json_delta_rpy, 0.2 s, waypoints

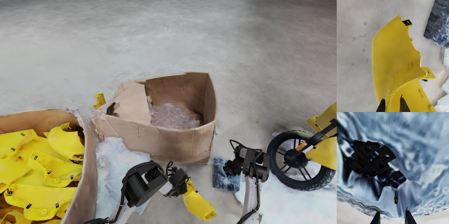R 408 -378 89, -13 13 -98, -59 -81 -3, 25. L 249 -47 208, 20 -42 -88, 17 -87 46, 14. Camera -41 24 1194, 67 4 -74, 6 -100 0

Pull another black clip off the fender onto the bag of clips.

{"right": {"position": {"x": -1.7, "y": 1.3, "z": 12.3}, "rotation": {"roll": 1.9, "pitch": 0.5, "yaw": -0.6}, "grip": 0.28}, "left": {"position": {"x": 1.5, "y": -18.7, "z": -0.2}, "rotation": {"roll": -5.3, "pitch": 0.5, "yaw": -0.1}, "grip": 0.00}}
